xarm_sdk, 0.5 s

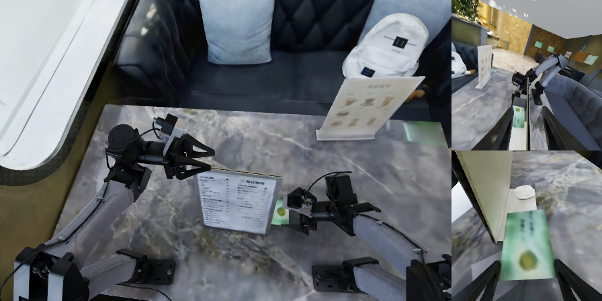R 185 -138 46, 10 81 -58, 99 -12 0, 83. L 245 81 315, -12 -99 0, -94 11 33, 46. Camera 5 -5 847, 44 7 -89, 3 -100 -6
right.set_servo_cartesian([184.5, -137.5, 46.2, 179.7, -54.4, 83.4])
right.set_gripper_position(770)
left.set_servo_cartesian([244.7, 81.1, 315.5, 89.9, -70.9, -6.5])
left.set_gripper_position(424)

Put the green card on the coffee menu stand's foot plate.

right.set_servo_cartesian([169.6, -128.9, 25.1, 182.0, -53.6, 80.8])
right.set_gripper_position(670)
left.set_servo_cartesian([244.7, 81.1, 315.6, 89.9, -71.0, -6.5])
left.set_gripper_position(419)
